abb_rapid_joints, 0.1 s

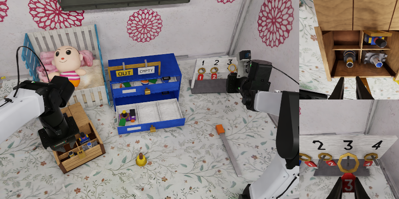R joints -18 95 50 18 -9 -5, 456 -424 136, 89 -11 -45, -13 -99 0, 21. L joints -21 99 77 -68 1 -42, 285 191 102, 0 0 -100, 36 -93 0, 21. Camera -119 2 745, 65 -12 -76, -18 -98 0
T_ROB_R: MoveAbsJ [-17.8,95.4,50.0,18.0,-9.3,-5.2], vmax, fine, tool0;
T_ROB_R: g_MoveTo 20.9;
T_ROB_L: MoveAbsJ [-20.6,99.2,76.7,-68.4,0.8,-42.5], vmax, fine, tool0;
T_ROB_L: g_MoveTo 20.9;

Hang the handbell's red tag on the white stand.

T_ROB_R: MoveAbsJ [-17.4,97.4,49.4,19.9,-8.5,-5.5], vmax, fine, tool0;
T_ROB_R: g_MoveTo 8.4;
